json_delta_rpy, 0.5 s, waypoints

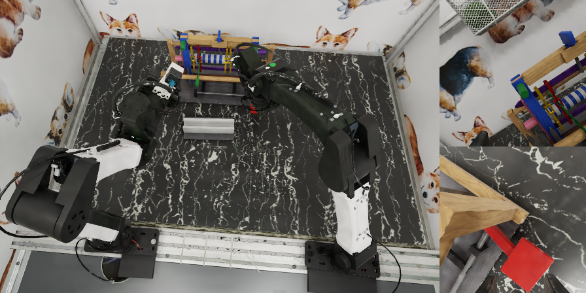R 440 -65 100, 40 -14 -90, -78 -57 -26, 38. L 432 205 233, 98 -18 6, -12 -83 -54, 39. Camera -33 35 801, 40 3 -92, 8 -100 1

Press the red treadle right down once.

{"right": {"position": {"x": -39.4, "y": -2.5, "z": 36.7}, "rotation": {"roll": 1.0, "pitch": -0.7, "yaw": 0.3}, "grip": 0.44}, "left": {"position": {"x": 0.4, "y": -0.1, "z": 0.7}, "rotation": {"roll": -0.1, "pitch": -0.3, "yaw": 0.0}, "grip": 0.44}}
